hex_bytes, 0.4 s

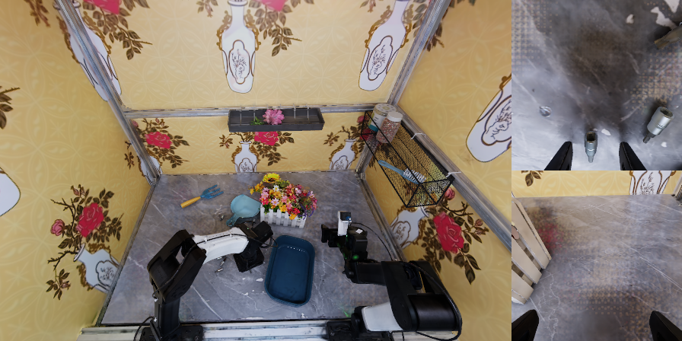R 310 808 461, -3 43 90, 100 3 2, 93. L -43 872 329, 1 100 0, 91 -1 41, 39. Camera 892, -2 71 70, 100 2 0

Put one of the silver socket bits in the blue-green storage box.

8008008008008008000007FD7FA805800800800962
